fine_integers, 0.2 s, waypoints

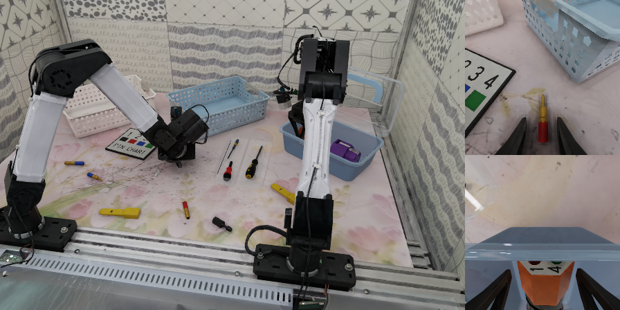R 455 -312 63, -3 -1 -100, 82 -58 -2, 80. L 364 61 16, 78 19 -59, 22 -98 -2, 37. Camera -486 -237 638, 80 13 -59, 16 -99 0
45545,-31248,6305,-27810,-14416,471,7984,36351,6103,1568,-26862,-2819,-13520,3672

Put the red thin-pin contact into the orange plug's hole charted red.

45878,-31196,5080,-27924,-14323,296,8005,36292,5907,1003,-26914,-2840,-13582,3559
